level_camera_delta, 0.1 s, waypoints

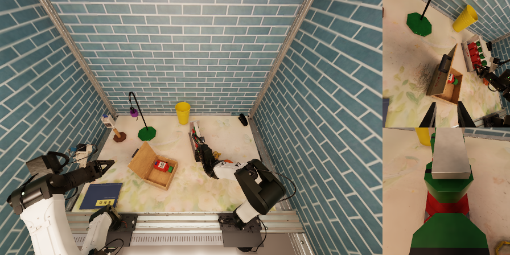R 66 735 431, -15 56 81, 98 -1 19, 46. L -345 531 241, 42 57 71, 81 -58 -1, 26. Camera 801, 1 77 64, 100 -1 0

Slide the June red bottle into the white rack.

R499504500498498501492 L500500500500500501499
